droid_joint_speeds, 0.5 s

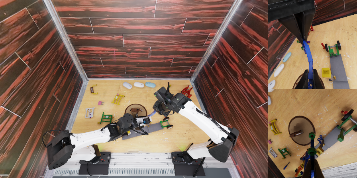R joints 41 83 83 -69 4 78, 247 -106 233, 32 18 -93, -56 -75 -34, 8. L joints -59 70 34 18 -1 31, 202 -31 210, 49 -81 -31, -82 -31 -49, 7. Camera -114 51 911, 62 0 -78, 0 -100 0

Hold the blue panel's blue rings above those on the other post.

[0.00, 0.01, 0.00, 0.00, -0.01, 0.01, 1.00, 0.01, -0.07, -0.03, -0.09, -0.01, 0.01, 0.72]
